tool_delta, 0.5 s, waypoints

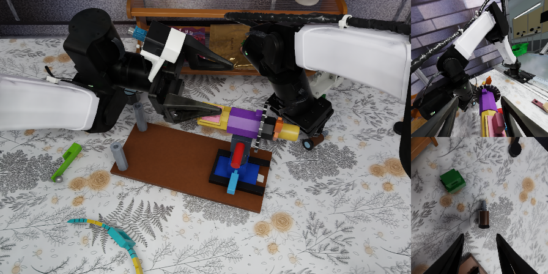R 209 518 415, 43 89 15, 59 -16 -79, 55. L 22 352 350, 96 -3 -27, -25 30 -92, 74. Camera 590, 1 81 59, 100 -1 0

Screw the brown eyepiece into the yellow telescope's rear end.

R499509507494503498499 L476512498500500496501
